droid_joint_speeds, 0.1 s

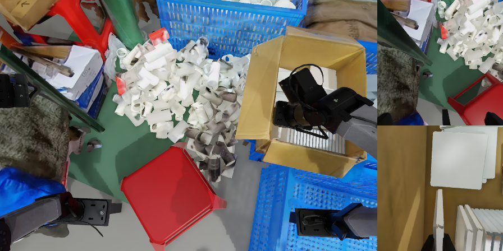R joints 33 92 73 -56 8 39, 298 -230 119, 28 3 -96, -12 -99 -6, 9. L joints 13 76 99 -83 7 11, 277 447 311, 50 0 -87, 2 -100 1, 92. Camera 46 27 794, 31 3 -95, 4 -100 -2

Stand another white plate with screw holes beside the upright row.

[0.00, 0.00, 0.02, -0.03, 0.02, 0.01, 1.00, 0.00, 0.00, 0.00, 0.00, 0.00, 0.00, 0.00]
